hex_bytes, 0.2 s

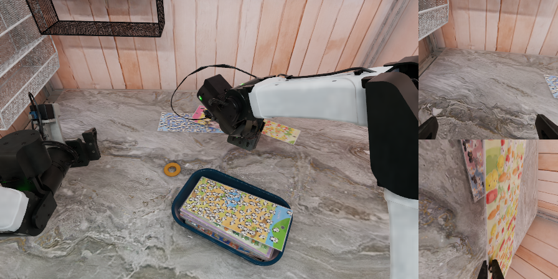R 137 435 483, 42 67 61, 32 -74 59, 4. L -309 408 422, -11 19 98, 99 -6 12, 91. Camera 534, 2 70 71, 100 -4 0

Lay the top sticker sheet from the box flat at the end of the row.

88D8F5A377E97FD818FFF800800800800800800000
